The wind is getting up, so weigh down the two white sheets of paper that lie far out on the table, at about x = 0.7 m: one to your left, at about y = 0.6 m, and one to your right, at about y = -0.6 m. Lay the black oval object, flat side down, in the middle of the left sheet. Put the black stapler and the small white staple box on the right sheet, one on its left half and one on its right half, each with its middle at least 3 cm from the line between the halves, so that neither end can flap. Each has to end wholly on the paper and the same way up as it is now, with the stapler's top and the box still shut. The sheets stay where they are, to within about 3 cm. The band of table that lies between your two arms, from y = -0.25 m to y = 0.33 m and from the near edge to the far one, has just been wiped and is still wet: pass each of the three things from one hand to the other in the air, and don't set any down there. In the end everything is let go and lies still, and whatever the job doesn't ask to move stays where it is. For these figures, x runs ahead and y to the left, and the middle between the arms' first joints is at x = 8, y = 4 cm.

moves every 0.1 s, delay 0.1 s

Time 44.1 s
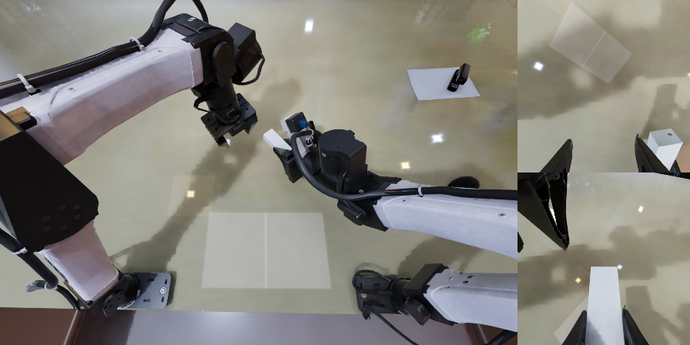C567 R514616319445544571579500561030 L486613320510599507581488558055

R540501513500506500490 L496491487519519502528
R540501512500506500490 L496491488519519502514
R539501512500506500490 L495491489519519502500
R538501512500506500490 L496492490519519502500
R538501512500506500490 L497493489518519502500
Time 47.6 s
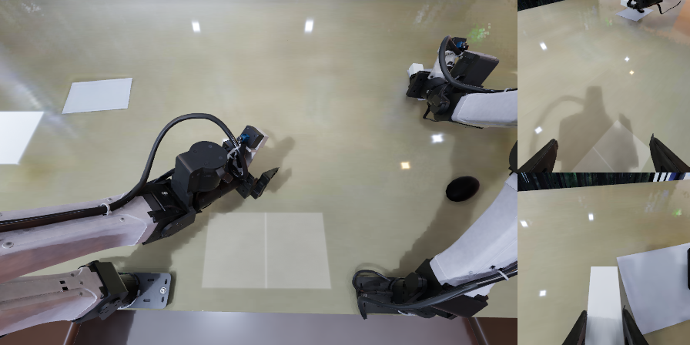C567 R622620382518543588598500480030 L502612307564545562570499428083

R545507516499512501490 L499497501
R545510516499513501490 L499497501
R540517513499512501490 L499497501
R533521509499510501490 L499498501
R525521503498508501490
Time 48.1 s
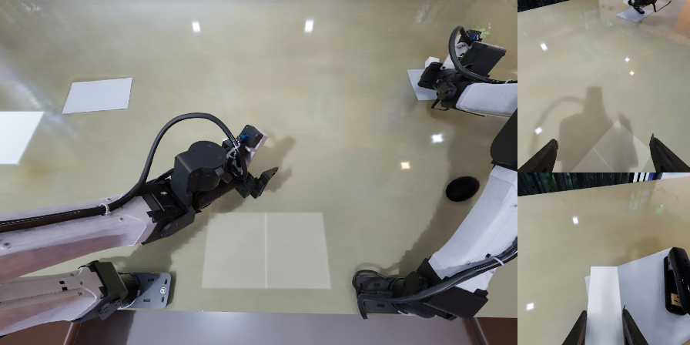C567 R637622391529543585595500468030 L502612307565544562570499428083

R519521500498506501490
R515518499499504501490
R514517499499503501490
R513515498
R512511498
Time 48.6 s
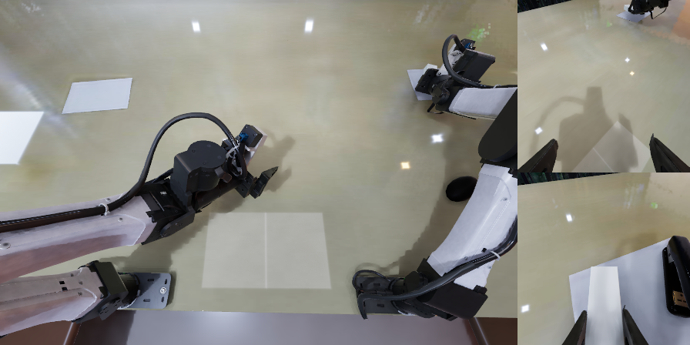C567 R641630392532545583593499464030 L502611307564544562570499428083

R511509498
R510509499
R509511498
R508511497
R508509497
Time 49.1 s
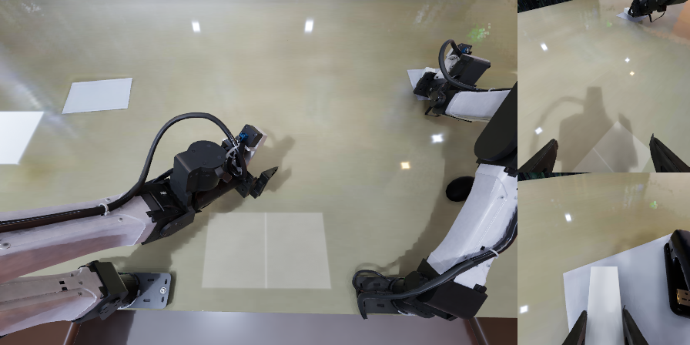C567 R642633392533545583593499464030 L502611308564544562570499428083

R508506497
R508504497
R508504497
R508504497
R507503497
R505502498
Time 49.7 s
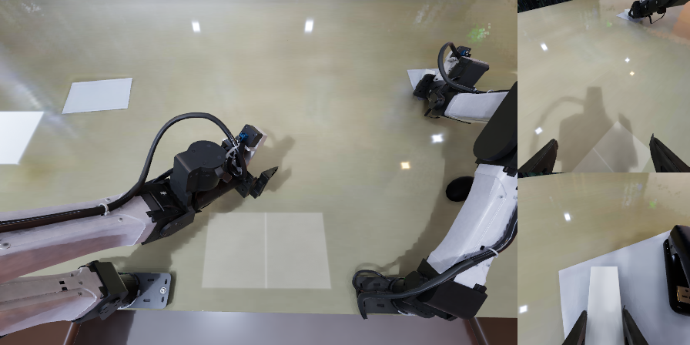C567 R643635392533545583593500463030 L502611308564544562570499428083

R502500500
hold
hold
hold
hold
R500500500500500500522
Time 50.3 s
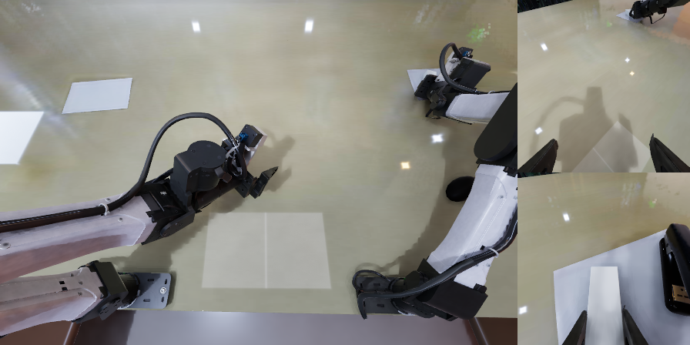C567 R644635392534545583593500462030 L502611308564544562570499428083

R500500500500500500522
R499500500500500500514
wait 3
R499494499
R499487500
R496477492
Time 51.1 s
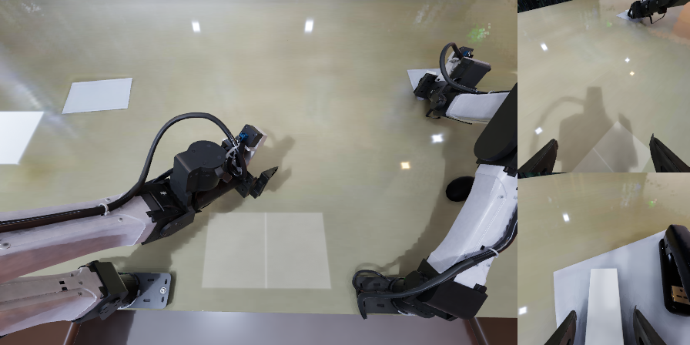C567 R644635392534545583592500462050 L502611308564544562570499428083

R493465485
R489458474
R488452468503500499500
R491458463499502503500
R494468459493505507500
